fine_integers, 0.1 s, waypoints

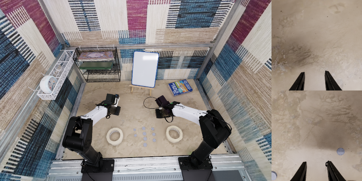R 321 -124 59, 33 11 -94, 9 -99 -8, 33. L 370 212 68, 46 -14 -88, -29 -96 0, 37. Camera -120 55 908, 63 0 -78, -3 -100 -2
32092,-12351,5864,-29969,-1186,-5153,3301,36989,21217,6776,29441,-4399,7605,3660

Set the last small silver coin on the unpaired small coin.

34352,-16372,7728,-29764,-4857,-5599,3318,36958,21154,6802,29457,-4448,7584,3724
